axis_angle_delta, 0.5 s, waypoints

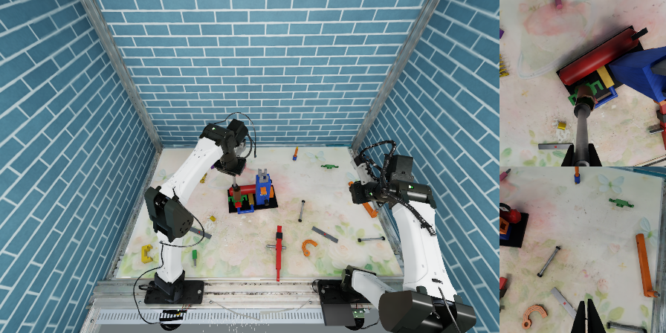R 275 -323 257, 60 14 -79, 23 -97 0, 0. L 366 100 238, 23 -8 -97, -37 -93 -1, 11. Camera -123 35 861, 64 0 -77, 0 -100 -1

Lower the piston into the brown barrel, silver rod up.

right position: 0.0 0.1 0.0; rotation: 0.07 0.61 0.79 0.9
left position: 0.2 -0.6 -0.4; rotation: -0.37 -0.65 -0.66 1.3; gripper: 0.0
